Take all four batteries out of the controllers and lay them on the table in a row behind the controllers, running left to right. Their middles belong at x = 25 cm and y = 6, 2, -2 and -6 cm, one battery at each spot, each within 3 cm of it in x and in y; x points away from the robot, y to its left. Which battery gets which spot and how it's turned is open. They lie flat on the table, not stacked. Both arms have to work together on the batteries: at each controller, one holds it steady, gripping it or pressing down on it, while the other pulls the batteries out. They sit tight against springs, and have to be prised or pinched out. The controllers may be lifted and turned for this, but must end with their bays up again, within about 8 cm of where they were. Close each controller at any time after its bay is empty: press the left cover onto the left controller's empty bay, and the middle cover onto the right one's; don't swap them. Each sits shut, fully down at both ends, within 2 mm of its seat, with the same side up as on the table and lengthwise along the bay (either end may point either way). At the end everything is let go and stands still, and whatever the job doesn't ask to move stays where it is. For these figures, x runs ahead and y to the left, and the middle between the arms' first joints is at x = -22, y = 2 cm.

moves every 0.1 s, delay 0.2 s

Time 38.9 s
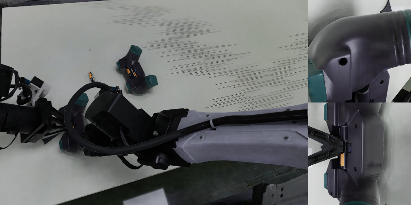C559 R476627299440577523579554527037 L464630310571566524562425520008

R505503500 L500492503499500501493
R504501500500502499500 L499482510499499503493
R503500501 L498470520501498505493
R503500501 L497466534502497508493
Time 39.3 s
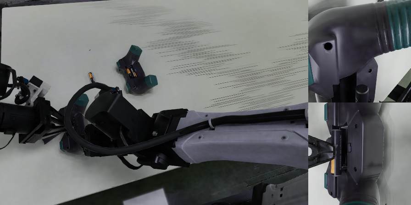C559 R476627299440577523580554527037 L464628308572566522562425522008

R503500501 L494469542501496510493
R503500501 L494482536501497509493
R503500501 L492500538499496511493
R503500501 L491513539494496513493
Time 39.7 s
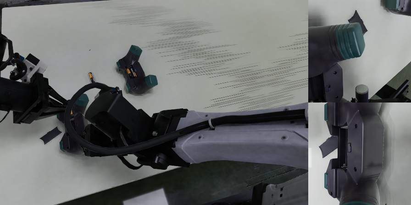C559 R476627299440577523580554527037 L464615316569569523565427523008

R503500501 L490514544494495514493
R503500501 L490515548495495514493
R503500501 L489517549496495514493
R502500501 L489520547496495514493
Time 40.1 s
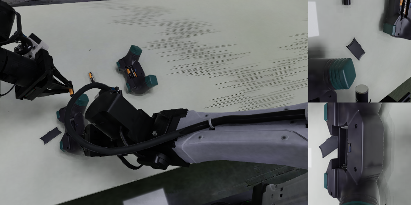C559 R476627299440577523580554527037 L463613328561576522570435529008

R502500501 L489529543496496513493
R502500500 L489537540496496512493
L491537531496497510493
L492541522496498508493
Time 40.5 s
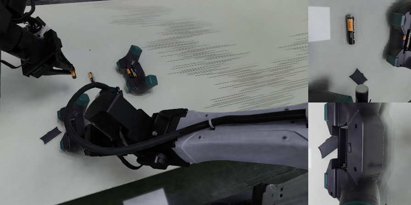C559 R477627299441577524580554526037 L461615342553582521575443534008

L493541516498498506493
L494540513498499505493
L494536511498499504493
L494536508498499504493
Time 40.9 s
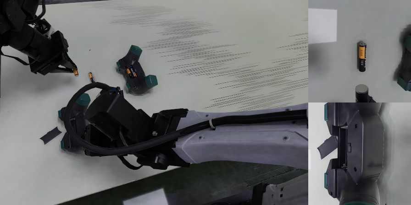C559 R477627299441577524581553525037 L460623348549585520577447536008

L494532508499499504493
L494530505498499504493
L494533502497499504493
L494535502496499504493
